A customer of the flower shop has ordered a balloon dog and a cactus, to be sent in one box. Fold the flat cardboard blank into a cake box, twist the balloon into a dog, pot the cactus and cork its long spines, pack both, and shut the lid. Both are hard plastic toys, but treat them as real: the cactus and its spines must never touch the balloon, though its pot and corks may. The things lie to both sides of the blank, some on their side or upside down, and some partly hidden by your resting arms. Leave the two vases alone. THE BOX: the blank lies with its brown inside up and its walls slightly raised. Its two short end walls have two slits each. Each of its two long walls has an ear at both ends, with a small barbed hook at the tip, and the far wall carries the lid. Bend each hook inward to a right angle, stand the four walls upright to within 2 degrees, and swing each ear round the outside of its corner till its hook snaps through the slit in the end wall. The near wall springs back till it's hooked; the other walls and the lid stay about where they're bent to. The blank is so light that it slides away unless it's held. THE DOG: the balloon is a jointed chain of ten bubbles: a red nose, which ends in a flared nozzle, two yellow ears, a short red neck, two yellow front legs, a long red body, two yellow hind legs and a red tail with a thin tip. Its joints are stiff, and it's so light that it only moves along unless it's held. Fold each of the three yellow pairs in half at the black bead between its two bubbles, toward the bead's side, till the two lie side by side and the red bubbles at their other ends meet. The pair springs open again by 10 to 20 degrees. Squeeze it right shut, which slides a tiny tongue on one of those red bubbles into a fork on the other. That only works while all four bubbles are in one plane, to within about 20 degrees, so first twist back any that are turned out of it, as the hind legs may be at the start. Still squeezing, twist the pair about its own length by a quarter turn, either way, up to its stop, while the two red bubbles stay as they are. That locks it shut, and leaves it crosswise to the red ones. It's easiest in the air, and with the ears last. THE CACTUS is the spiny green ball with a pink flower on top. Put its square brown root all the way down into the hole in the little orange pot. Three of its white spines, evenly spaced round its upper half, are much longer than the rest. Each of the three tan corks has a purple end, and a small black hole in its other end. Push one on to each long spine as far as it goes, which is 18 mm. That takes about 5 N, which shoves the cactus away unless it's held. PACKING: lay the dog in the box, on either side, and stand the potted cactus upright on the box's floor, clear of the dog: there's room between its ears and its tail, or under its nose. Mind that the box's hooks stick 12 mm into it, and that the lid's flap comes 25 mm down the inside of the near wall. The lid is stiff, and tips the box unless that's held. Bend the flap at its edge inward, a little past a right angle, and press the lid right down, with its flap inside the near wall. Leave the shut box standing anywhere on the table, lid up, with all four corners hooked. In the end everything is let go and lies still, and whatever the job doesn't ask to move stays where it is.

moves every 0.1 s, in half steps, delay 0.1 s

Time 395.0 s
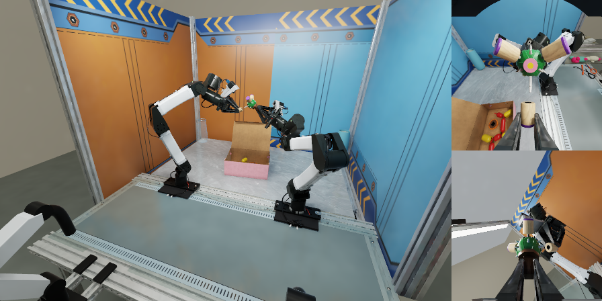C523 R540546496421447531475573563014 L518551506587537468464502407018

L503496497
L502498495
L502498493
L502498493
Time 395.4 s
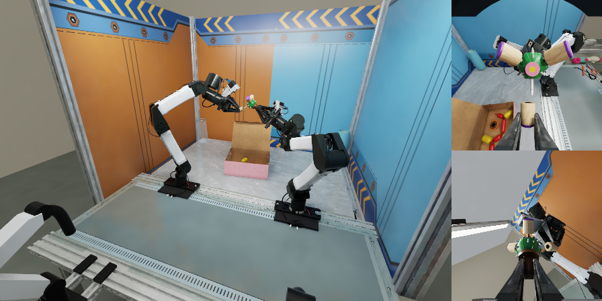C523 R540545496421447531475573563014 L518551506587537468465502406018

L502498493
L500498494
L500498494
L500498494
L500498494
L500498494
L500498494
L500498496
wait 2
